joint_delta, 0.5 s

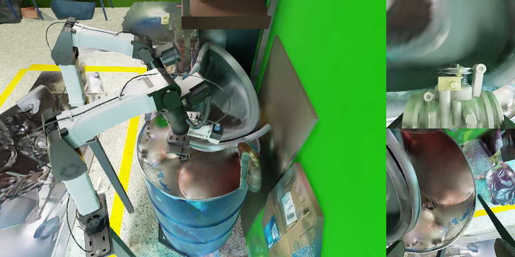R joints 10 97 103 -82 4 45, 348 -183 290, 25 -3 -97, -57 -81 -12, 91. L joints -13 100 83 -52 12 23, 386 104 204, 29 -29 -91, -63 -78 4, 77. Camera 209 -574 858, 23 60 -77, 93 -36 0

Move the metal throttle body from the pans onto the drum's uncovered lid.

R500500500500500500501 L430300316551455398489
